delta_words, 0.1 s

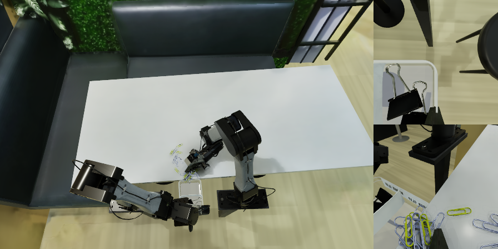R -17 953 263, -75 39 -54, -58 1 82, 0. L -5 980 87, 41 91 3, 6 0 -100, 2. Camera 965, -2 89 46, 100 2 0

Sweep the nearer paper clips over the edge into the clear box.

R left 1 down 1 near 4 tipnear 1 L right 25 up 8 near 6 tipright 1 close 2
